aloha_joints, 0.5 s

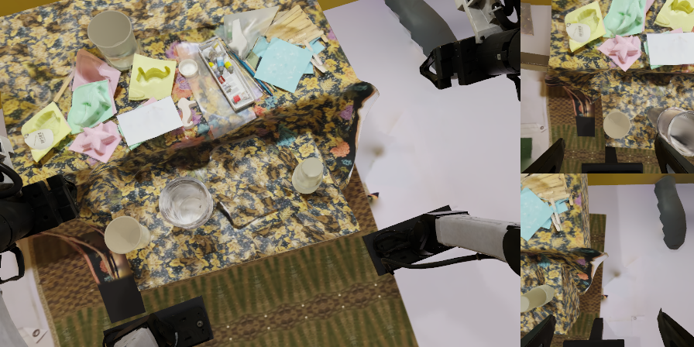R joints -14 78 100 -84 -6 -11, 278 -357 324, 48 0 -88, -2 -100 -1, 92. L joints 10 77 97 -84 7 8, 274 340 315, 46 -3 -89, 0 -100 3, 83. Camera 68 59 848, 24 -9 -97, -33 -94 0
[0.179, 1.337, 1.696, -1.466, 0.120, 0.147, 0.90, -0.237, 1.355, 1.738, -1.468, -0.098, -0.186, 1.00]

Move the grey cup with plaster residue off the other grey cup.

[-0.055, 1.259, 1.504, -1.434, 0.095, -0.147, 0.56, -0.237, 1.355, 1.738, -1.468, -0.098, -0.186, 1.00]
